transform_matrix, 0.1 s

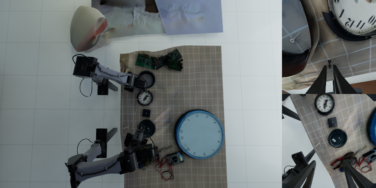R 266 -136 212, 7 23 -97, 94 -33 -1, 70. L 220 194 25, 0 1 -100, -36 -93 -1, 18. Camera 291 49 1027, 0 8 -100, 100 0 0
right matrix: 0.326 0.943 0.071 0.266 0.915 -0.333 0.229 -0.136 0.240 -0.009 -0.971 0.212; gripper: 0.070
left matrix: 0.933 -0.360 -0.004 0.220 -0.360 -0.933 0.011 0.194 -0.008 -0.009 -1.000 0.025; gripper: 0.018

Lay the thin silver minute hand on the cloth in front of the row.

right matrix: 0.326 0.943 0.071 0.266 0.915 -0.333 0.229 -0.136 0.240 -0.009 -0.971 0.211
left matrix: 0.911 -0.413 -0.009 0.226 -0.412 -0.911 0.011 0.197 -0.013 -0.007 -1.000 0.080; gripper: 0.017
